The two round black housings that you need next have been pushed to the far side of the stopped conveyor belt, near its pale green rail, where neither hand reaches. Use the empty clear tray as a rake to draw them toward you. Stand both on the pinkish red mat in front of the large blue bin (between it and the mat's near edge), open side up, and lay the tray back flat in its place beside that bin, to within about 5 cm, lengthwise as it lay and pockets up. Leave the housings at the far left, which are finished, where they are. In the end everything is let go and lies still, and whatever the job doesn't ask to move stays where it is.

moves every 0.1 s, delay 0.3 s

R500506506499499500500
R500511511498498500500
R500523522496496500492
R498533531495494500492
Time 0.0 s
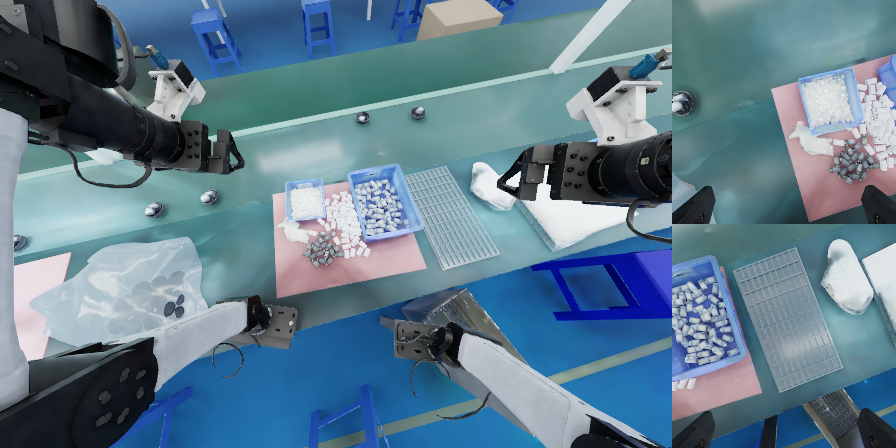C567 R577566292507589545599497489094 L439566309505590544600499490095

R498541541494492499488
R498544547494491498492
R499545551495490498488
R499546552495490498492
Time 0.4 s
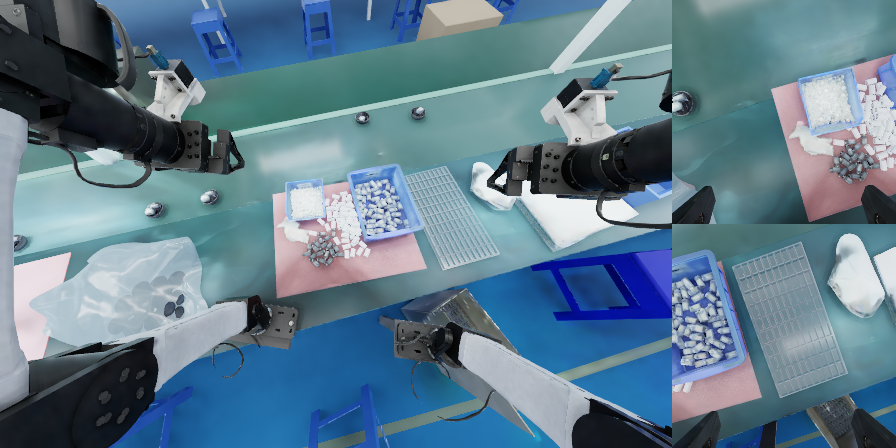C567 R576577301504593538600498494082 L439566309505590544600499490095

R499546551495490498489
R499545551495489498492
R499541551496489498489
R499538552497489498493
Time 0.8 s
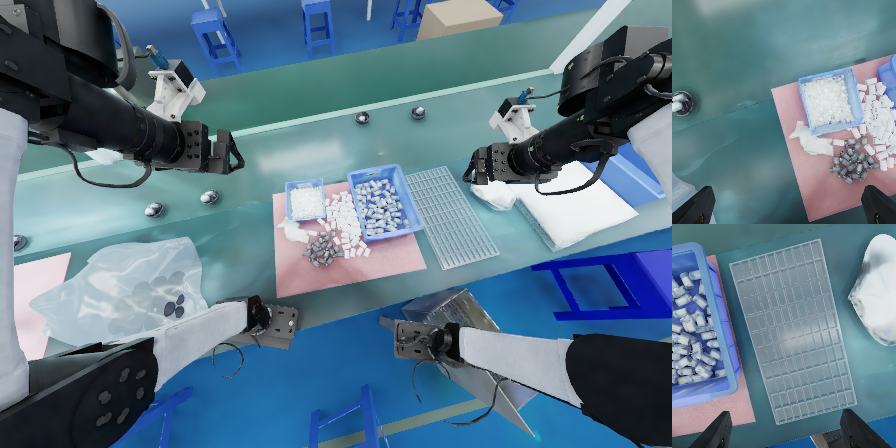C567 R576592315501596530600498502069 L439566309505590544600499490095

R497540546496489498491
R496542542495489498494
R495545534493490498492
R495545530492491497495
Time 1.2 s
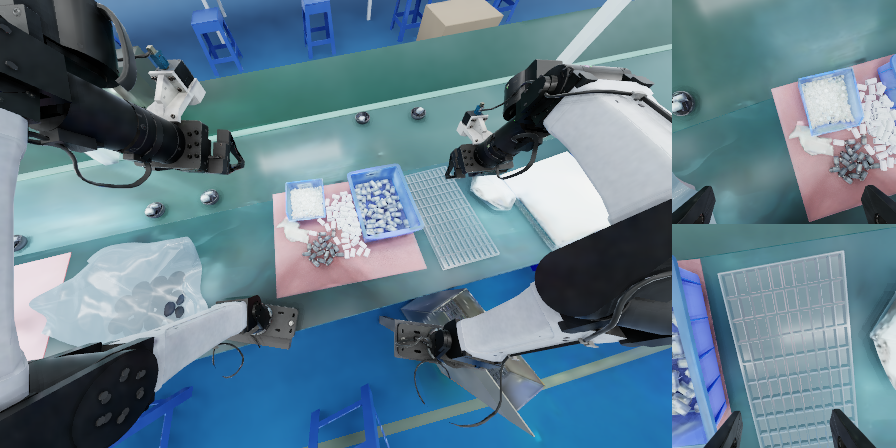C567 R576610332499598522599498513055 L439566309505590544600499490095

R495545523491491497495
R494544518490492497500
R495536510490493497500
R495529505491494498500
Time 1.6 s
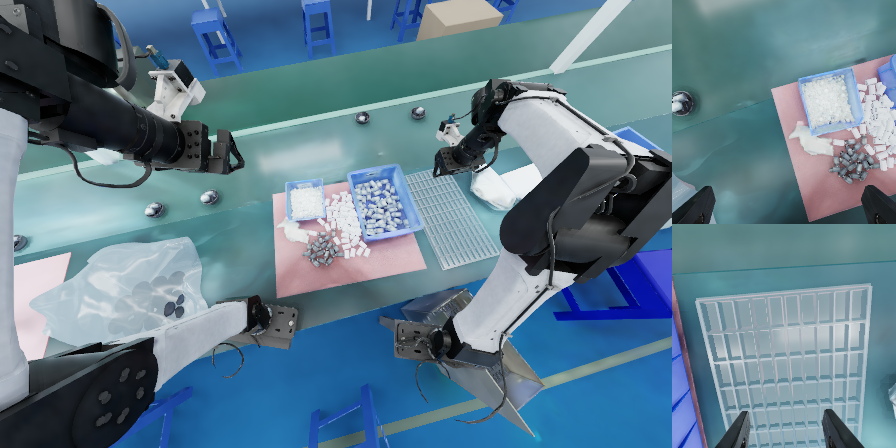C567 R576624341499599515598498520048 L439566309505590544600499490095

R496516498492496499500
R497507496494497499500
R497502494496498500500
R496502493496498500500
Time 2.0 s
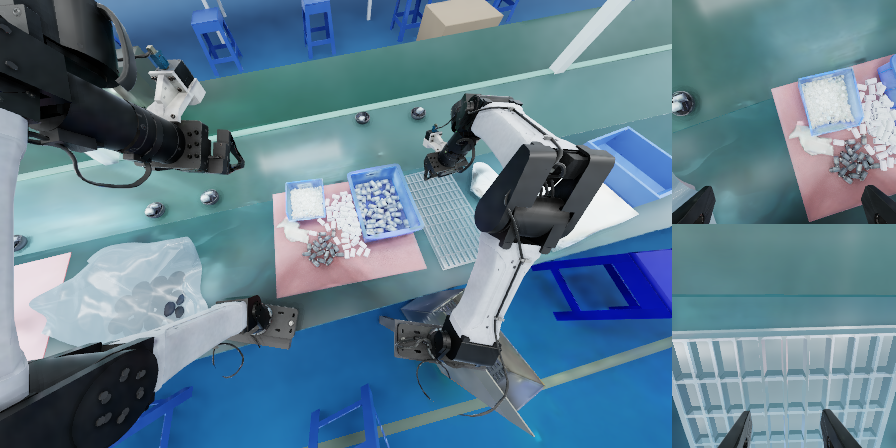C567 R575634346501600509597497524046 L439566309505590544600499490095

R496503493496498500500
R496503493496498500500
R496503494496498500500
R497503496497498500500
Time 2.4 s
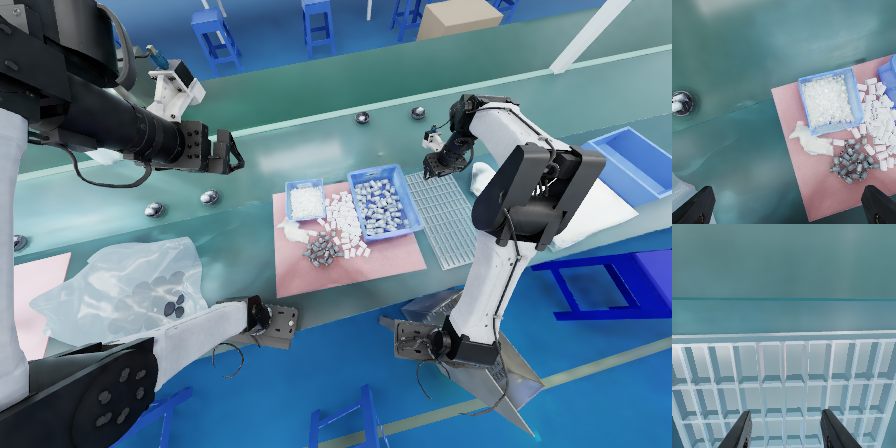C567 R575634346501600509597497525046 L439566309505590544600499490095

R499502498
hold
hold
hold
